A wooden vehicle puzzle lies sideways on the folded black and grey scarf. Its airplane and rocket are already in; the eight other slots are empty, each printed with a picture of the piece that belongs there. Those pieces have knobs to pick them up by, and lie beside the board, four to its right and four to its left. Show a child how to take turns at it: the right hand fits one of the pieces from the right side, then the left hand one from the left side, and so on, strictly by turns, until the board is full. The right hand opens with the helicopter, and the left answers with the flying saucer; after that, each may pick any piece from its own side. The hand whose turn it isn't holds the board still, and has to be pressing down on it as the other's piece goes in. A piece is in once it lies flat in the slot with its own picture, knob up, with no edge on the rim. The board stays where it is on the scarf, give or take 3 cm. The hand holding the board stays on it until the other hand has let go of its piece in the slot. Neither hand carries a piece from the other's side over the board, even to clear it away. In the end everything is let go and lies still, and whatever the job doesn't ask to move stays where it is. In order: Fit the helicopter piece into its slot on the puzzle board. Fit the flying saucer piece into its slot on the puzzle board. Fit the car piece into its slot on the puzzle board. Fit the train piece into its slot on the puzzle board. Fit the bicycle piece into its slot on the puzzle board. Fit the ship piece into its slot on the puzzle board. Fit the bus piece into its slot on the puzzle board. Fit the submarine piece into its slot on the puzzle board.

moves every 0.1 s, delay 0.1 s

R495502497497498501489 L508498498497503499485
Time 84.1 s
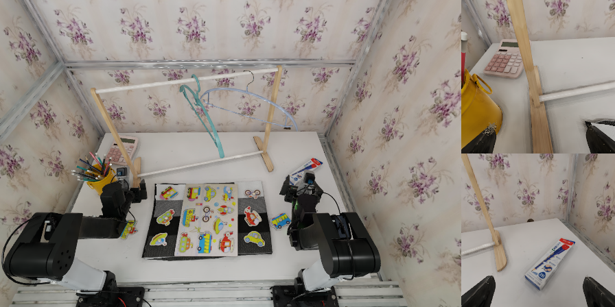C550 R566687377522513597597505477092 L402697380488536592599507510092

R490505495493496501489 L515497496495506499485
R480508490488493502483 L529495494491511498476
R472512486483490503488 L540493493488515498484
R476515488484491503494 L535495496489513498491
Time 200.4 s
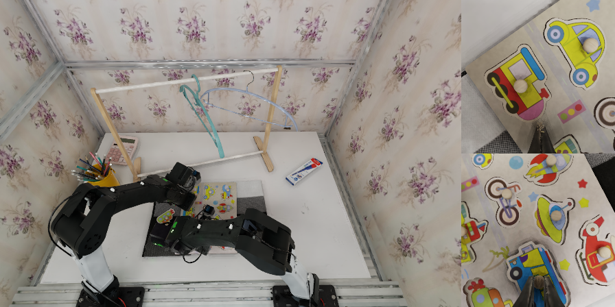C550 R476711330520588544591501458011 L459715367521593531585499447000

R503502496500500499490 L494510489495500503500
R504502496 L494510489495500503500
R504502496 L494510489495500503500
R504503496 L494510489495500503500
R505503496 L494510489495500503500
R504503497 L494510489495500503500
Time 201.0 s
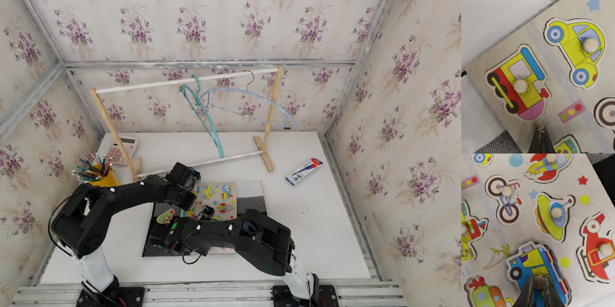C550 R476712329520588544591501458011 L459715367521593531585499447000

R503502498 L495510489495500503500
R501501500 L495510489495500503500
R501501500500500499490 L495510489495500503500
R501502500 L494510489495500503500
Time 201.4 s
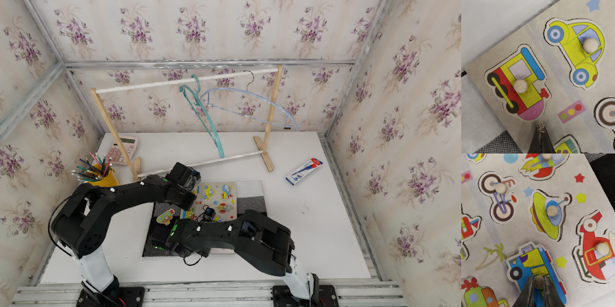C550 R477713329521588544591500458011 L459715367521593531585499447000

R501503500 L494510489495500503500
R501504500499500498490 L494510489495500503500
R501504500 L494510489495500503500
R501503500 L494510489495500503500
R501503500 L494510489495500503500
R501503500 L495510489495500503500
R501503500 L495510489495500503500
R501503500 L494510489495500503500
R500503500 L494510489495500503500
R500503500 L494510489495500503500
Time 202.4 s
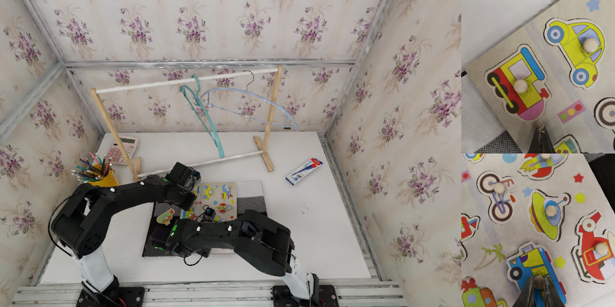C550 R478713329521588543591499458011 L459715367521593531585499447000

R500502500 L494510489495500503500
L494510489495500503500
L494510489495500503500
L495510489495500503500
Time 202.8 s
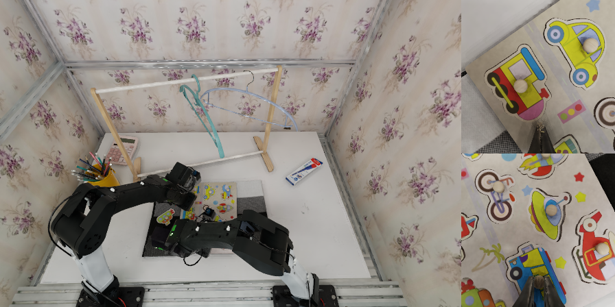C550 R478714328522588543591498458011 L459715367521593531585499447000

L495510488495500503500
R500501500500500500516 L494510489495500503500
R500502500500500500516 L494510489495500503500
R500501500500500500513 L494510489495500503500
R500499500 L494510489495500503500
R498492500501500503500 L494510489495500503500
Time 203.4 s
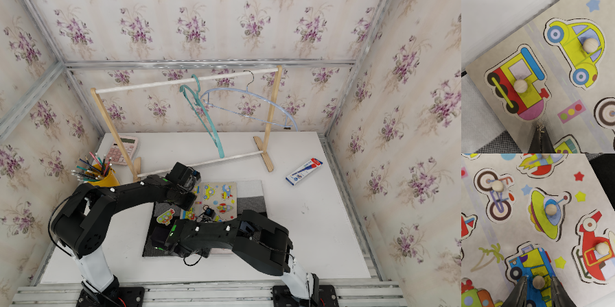C550 R478714328522588543591498458026 L459715367521593531585499447000

R497485501502500505500 L494510489495500503500
R496477502502500508500 L495509489496500503500
R495470502503500510500 L496507490496500503500
R496463502504500512500 L497494493500500501500
R497463501504500512500 L499480496503500498500
R502469503502496508495 L499466496507500496500
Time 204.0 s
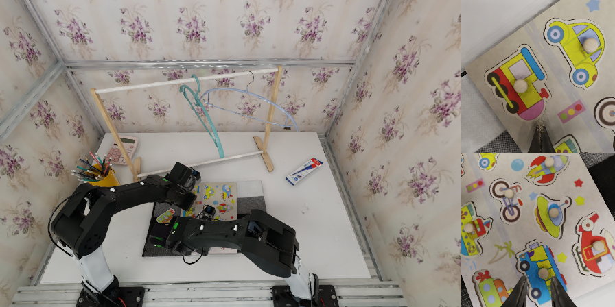C550 R476707329516588545591505458026 L459714367521593532585499447000

R506475506500493504495 L499453497510500494500
R510481513497486501491 L496452503511502494514
R511484521496481500494 L493458507510505495509
R511488531496477500491 L486472505508509496513
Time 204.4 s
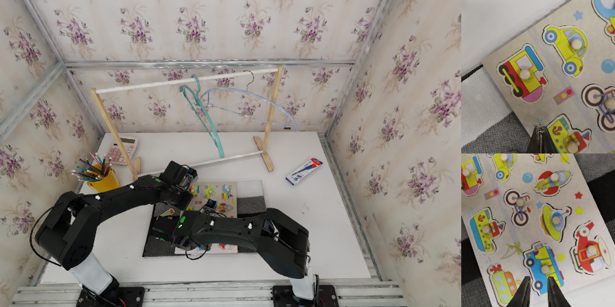C550 R478701331510589544593507464018 L458706365524590536584499447007

R508491538496475501494 L477481503507513497505
R502494530498479501500 L482483502506512498505
R498498531498479502500 L486483497508513497509
R495501533499479502500 L488485493509514496509
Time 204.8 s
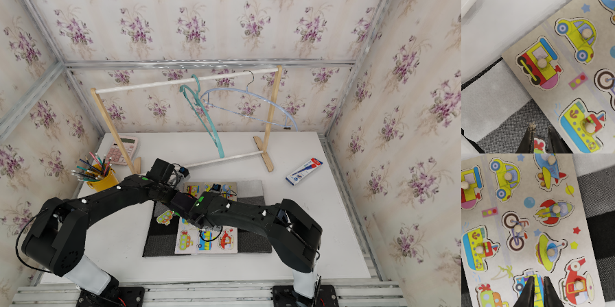C550 R484700342507592540598502479011 L450704365526590535581499441017

R495503536499479502500 L485487488509514496505
R497508542499480502489 L485489488510514496509
R494512540499480501489 L491489489511514495509
R489512537499481502500 L496491489511513495505
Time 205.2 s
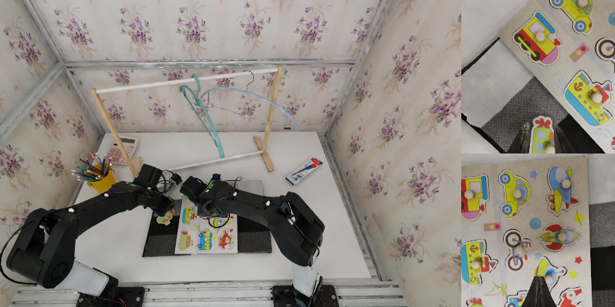C550 R486702352502593536600500495001 L443706358531589533574499433030

R486507533501482503500 L498490492510512495500
R485500524502486504500 L501487500510509495500
R486499520503489504500 L503487502510507495500
R487500518503491504500 L503488502509506496500
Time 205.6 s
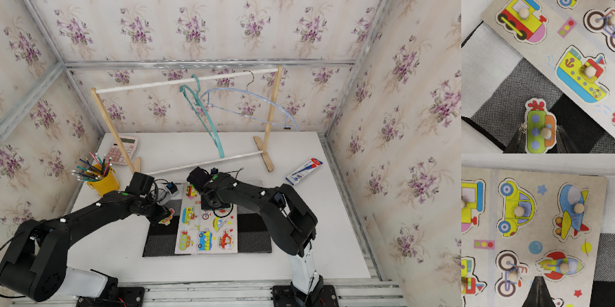C550 R486707360499595533600498509000 L440708353535588532568500426032

R489502519503493504500 L503489501509506496500
R491502519503494504500 L502489503508505496500
R490500518503495505500 L502488504508504496500
R489499517503495505500 L503488504508504496500
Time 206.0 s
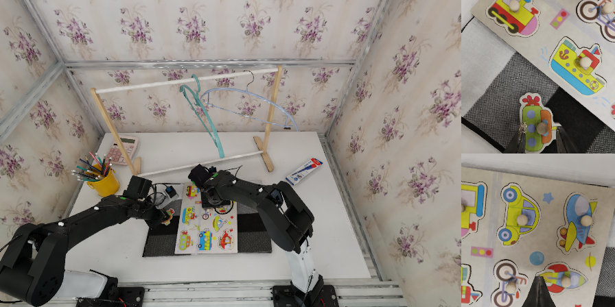C550 R486710363498595531599498514000 L440710350537588531565500424032

R489498516503495505500 L503488503508504496500
R490499516503495505500 L503488503508504496500
R490498514503496504500 L503488505508503496500
R490497512504497505500 L504486507508503496500
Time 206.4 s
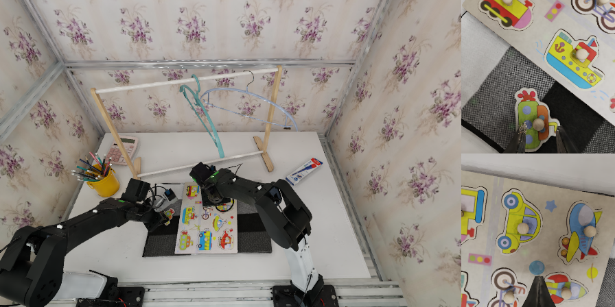C550 R486711365497595530598498518000 L439711348538587531563500423032

R490495510504498505500 L504485509508502496500
R491495509504498505500 L504484510508502496500
R492495508503499504500 L504485509507502496500
R492495508503499504500 L505485509507502496500
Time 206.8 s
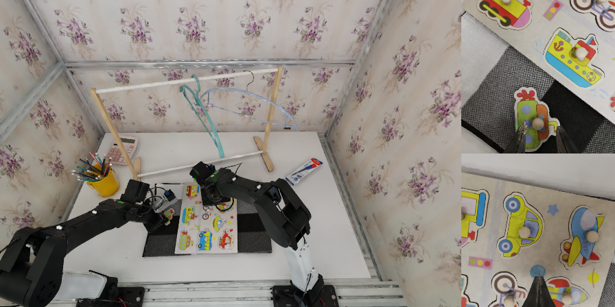C550 R485711366496595531598498519000 L439711349538587532563501422032

R493495507503499504500 L504487507506501497500
R495496506503499503500 L503491506504501498500
R497497504 L502496503
R499498502 L501499502
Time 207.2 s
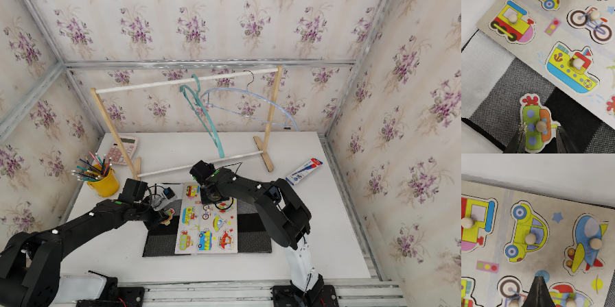C550 R483710368493594533598501520000 L440708350541584536562503421032

hold
hold
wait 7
R503503499499501499500 L500506501498499501500
R505507500498501498500 L499513501495499502500
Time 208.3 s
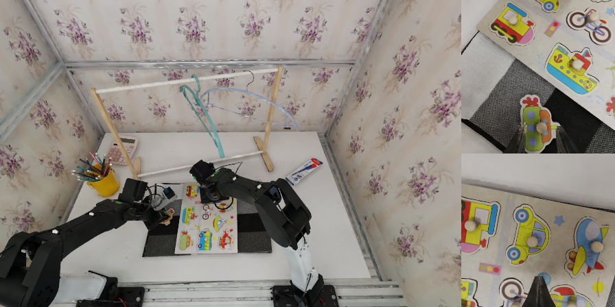C550 R483710368492594534598501520000 L440708351542584535562503421032

R504509500497501498500 L499517499493499502500
R504511499497501498500 L498517498493499502500
R502513498497500497500 L498511498496499502500
R501514498497500497500 L499507499
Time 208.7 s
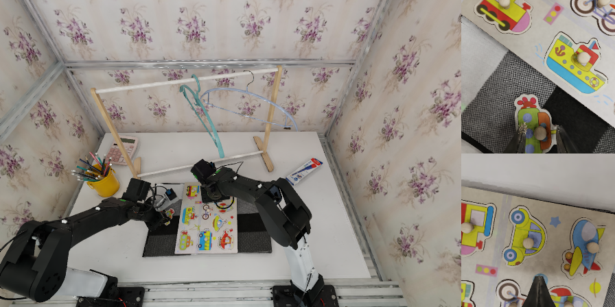C550 R484710369492594534598501519000 L440713350540587529562498421032

R501515498497500497500 L499504500499499501500
R500513498497500497500 L499504500
R500512498497500498500 L499504499
R500511498497500498500 L499503499
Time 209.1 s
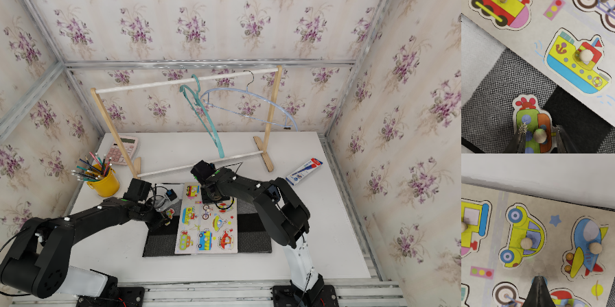C550 R484712368494594532598500519000 L440714350540587529562498421032

R500511498 L498503499498499501494
R500511498 L498504498498499501494
R501513497 L498504498498499501493
R501514497 L498504497
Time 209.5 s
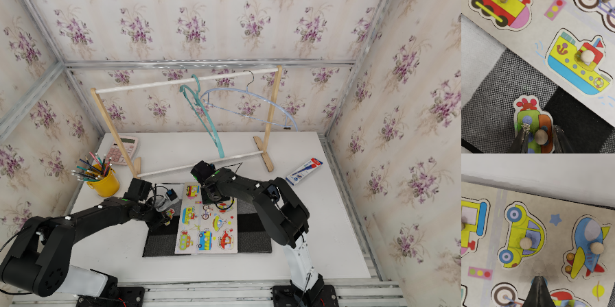C550 R484712368494595532598500519000 L440714350540587529562498421026

R502517496 L498504497498499501481
R503519495 L498504497498499501483
R503520494 L498503497498499501493
R503519494 L498501497
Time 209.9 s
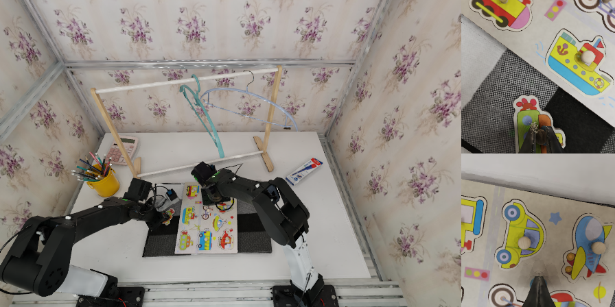C550 R485714368494595532598500519000 L440714351540587529562498421012

R501516496 L498497498500499500495
R501514496 L499493498502499500495
R501514496 L499479498504499499490
R501514496 L498465498507499499490
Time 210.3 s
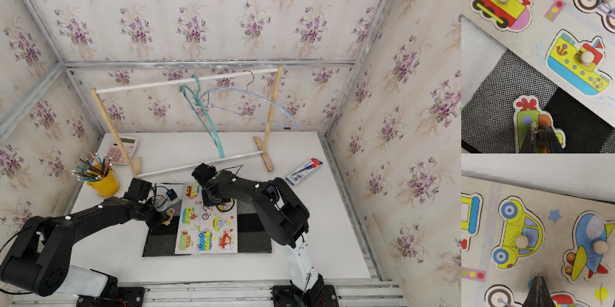C550 R485715368494595532598500519000 L440714350540587529562498421012

R501513495 L501464496506495499490
R502513495 L505470495503491499490
R502513495 L510481488499484499490
R503512496 L514487481496478499490
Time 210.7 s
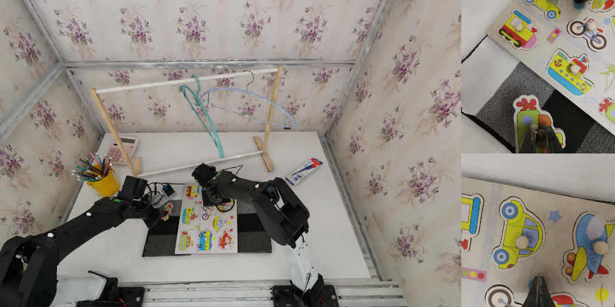C550 R485715368494594532598500519000 L441704350540584536565502424012

R502512496 L517488478496473499490
R503512496 L517491477496469499490
R502512496 L515497476496466499490
R502512495 L513500478496464499490
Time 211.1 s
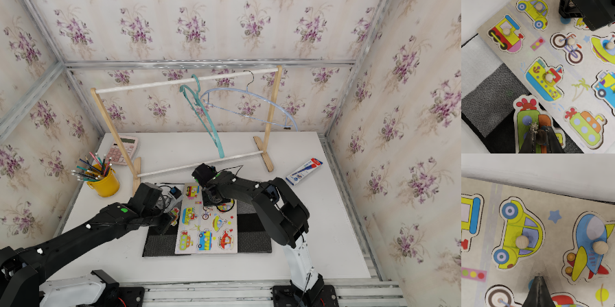C550 R485715368493594532598500519000 L452700341533586540579498438012

R502512495 L512503480498463498490
R503512496 L512504482500462497490
R503512496 L505502492501470498490
R503512496 L503503495502471498490
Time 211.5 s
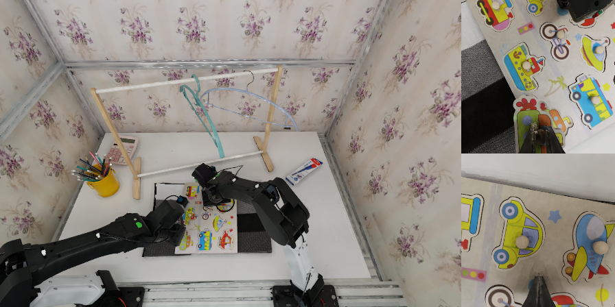C550 R485715368493594532598500519000 L458703332524587543591496458012

R502512495498500498500 L502503498503472498490
R503512495498500498500 L505504495503475498490
R503512496498500498500 L505506494503479499490
R504512496498500498500 L501504498503482499490
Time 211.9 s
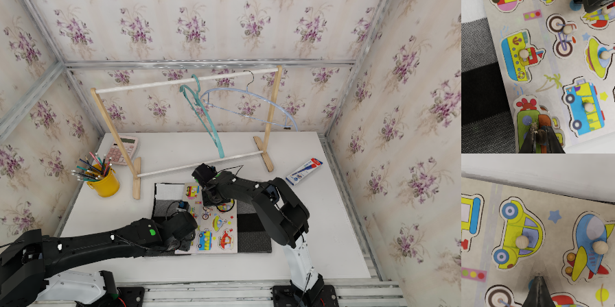C550 R485715368493594532598500519000 L461706329516587546597494478012

R503512496498500498500 L499503501504484499490
R503512496497500498500 L499503501504487500490
R503512496497500498500 L498501501504490500490
R503512495497500498500 L498501502503493502490
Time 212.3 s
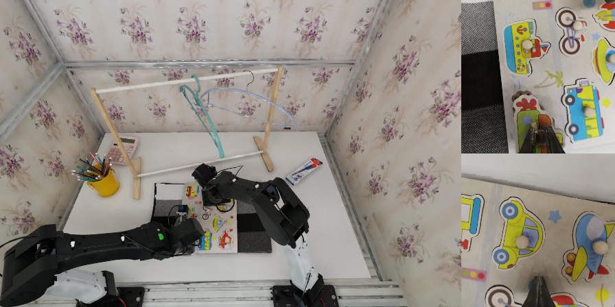C550 R485715368493594533598501519000 L463708328511587547599493491012

R503512495497500498500 L497502504503495503490
R503512495497500498500 L496504504502497505490
R503512495497500498500 L496502503503498504490
R503512495497500498500 L496499503503499503490
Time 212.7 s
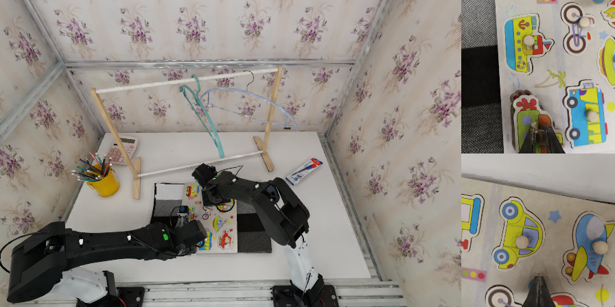C550 R485715368493594533598501519000 L463710328508588547600494495012

R503512495497500498500 L496497503504499502490
R503512495497500498500 L497496503504499502490
R503512495497500498500 L497496503504499502490
R503512494497500498500 L497496503504499502490
R503512494497500498500 L497497503503499502490
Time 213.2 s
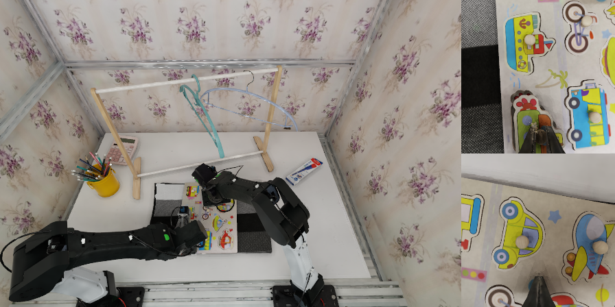C550 R485715368493594533598501519000 L463711328507588547600495495012

R503512495497500498500 L497498502
R503512495497500498500 L498498501
R503512495497500497500
R503512494497500497500
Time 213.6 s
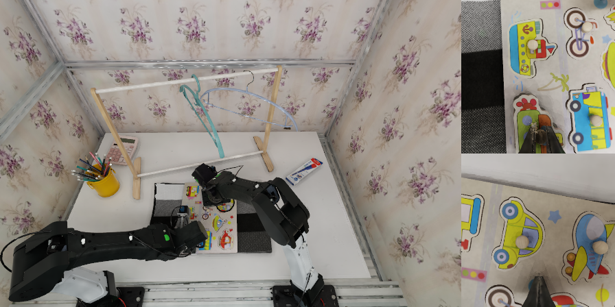C550 R485715368493594533598501519000 L462710329505587550600496495012

R503512495497500498500
R504512495497500498500
R504512495497500497500
R503512495497500497500
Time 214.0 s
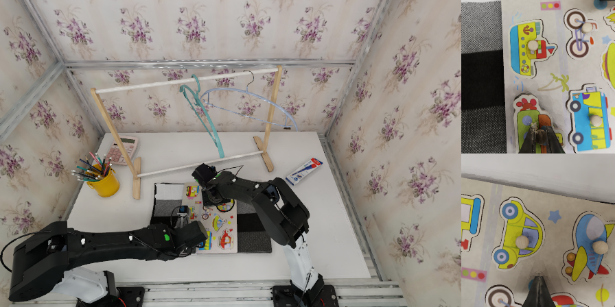C550 R485715368493594533598501519000 L462710329505587550600497496012

R503512495497500497500
R504512495497500498500 L499503501500501500490
R504512495497500497500 L498505503501501501490
R504512495497500497500 L498506503
R503512495497500497500 L497507501
R504512495497500497500 L496508500
R504512495497500497500 L495509500500502503490
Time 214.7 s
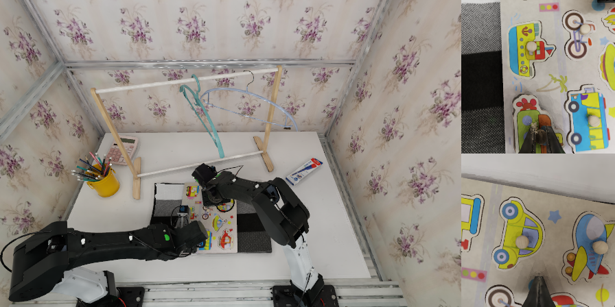C550 R485715368493594533598501519000 L463710329506586550600496495012

R504512495497500497500 L494510499499502503490
R504512495497500497500 L494510499499502504490
R504512495497500497500 L493511498499502504490
R504512495497500497500 L493511498499501504490
